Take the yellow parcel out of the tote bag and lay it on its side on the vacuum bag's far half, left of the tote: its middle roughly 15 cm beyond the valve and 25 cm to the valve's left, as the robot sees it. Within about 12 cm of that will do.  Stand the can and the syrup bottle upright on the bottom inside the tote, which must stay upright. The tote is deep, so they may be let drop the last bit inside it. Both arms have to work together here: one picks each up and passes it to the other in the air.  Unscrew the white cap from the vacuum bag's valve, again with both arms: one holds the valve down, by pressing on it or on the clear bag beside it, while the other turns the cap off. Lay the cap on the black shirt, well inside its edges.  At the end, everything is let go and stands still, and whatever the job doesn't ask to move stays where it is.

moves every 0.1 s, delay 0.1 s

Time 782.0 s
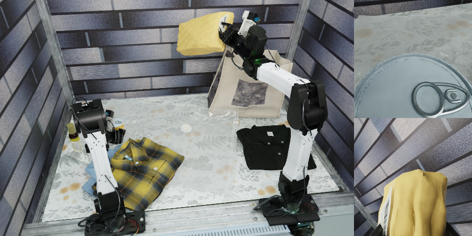C540 R543604517455476586565556550054 L429717489525543587596497473070

R467533509488494514490 L500452502504502502490
R465536509487494514490 L501443502508506504490
R464537509486494514490 L502433503512509506490
R465536508487494514490 L503425505516512507490
R475528507490496510490 L502427511520512508490
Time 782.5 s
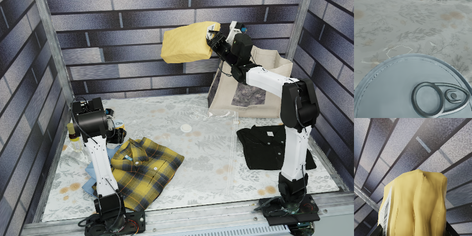C540 R530614518450481585551572546054 L432715482529554579596487473070

R475528507490497510490 L501424512522513509490
R473529506489497510490 L501421512523515509490
R477525506491498508490 L499424515524513509490
R482520505493499505490 L496427520526511509490
R480521505492498506490 L498426517525512509490
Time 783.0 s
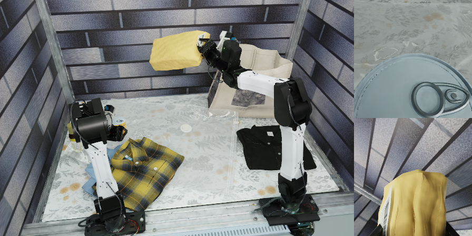C540 R521624519447487584541582539054 L435708478537556574593485466070

R485515505494499506490 L498431516524511509490
R486514505495499504490 L496431519525510509490
R478520505493498505490 L498424517526512510490
R482515505494499505490 L497429518526511509490
R474522505491498507490 L500422513526514509490
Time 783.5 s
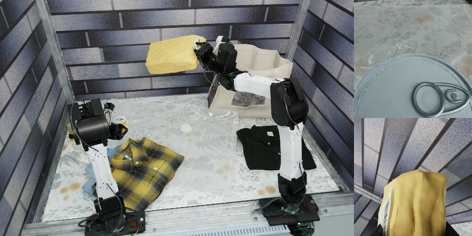C540 R518629519445490583537586534054 L436704476542556572590483460070

R479517504493498506490 L499427515526512509490
R474521505491498507490 L501422512525514509490
R480516504493499505490 L500428513525512509490
R484511504495499504490 L498433515525511509490
R479518504492499505490 L504433512525512508490
